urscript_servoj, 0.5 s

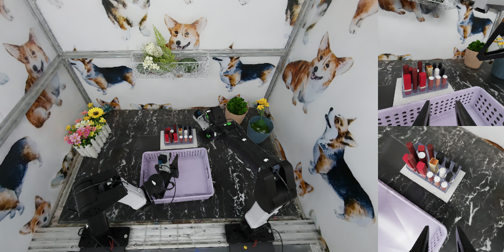R joints 20 93 79 -39 -10 -12, 393 -121 188, 48 37 -79, 61 -79 0, 33. L joints -59 104 27 77 -39 -9, 300 18 153, 94 -33 1, -33 -93 14, 31. Camera -129 -44 889, 64 -2 -77, -3 -100 0
servoj([0.3474, 1.6233, 1.3797, -0.6808, -0.1732, -0.2061]) # right
rq_move(164) # right
servoj([-1.0244, 1.8174, 0.4664, 1.3507, -0.6794, -0.1489]) # left
rq_move(169) # left

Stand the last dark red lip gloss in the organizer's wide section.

servoj([0.3474, 1.6233, 1.3846, -0.6810, -0.1731, -0.2059]) # right
rq_move(165) # right
rq_move(168) # left
